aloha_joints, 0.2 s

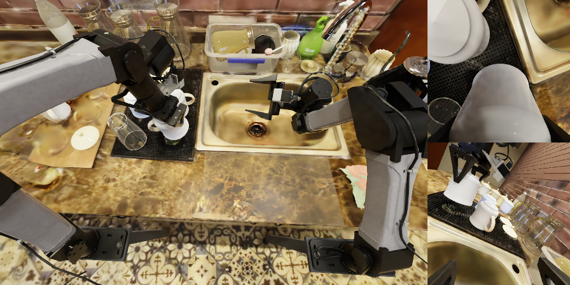R joints 11 141 72 84 -75 -22, 443 -99 278, 7 99 7, 81 -10 58, 91. L joints -28 108 92 -64 3 -5, 344 156 288, 11 -11 -99, -40 -91 6, 86. Camera 56 0 734, 43 3 -90, 4 -100 -2
[-0.497, 1.892, 1.614, -1.124, 0.060, -0.092, 0.93, 0.190, 2.455, 1.249, 1.459, -1.316, -0.388, 0.99]

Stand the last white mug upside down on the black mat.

[-0.502, 1.938, 1.595, -1.188, 0.013, -0.127, 0.49, 0.190, 2.449, 1.252, 1.463, -1.313, -0.393, 1.00]
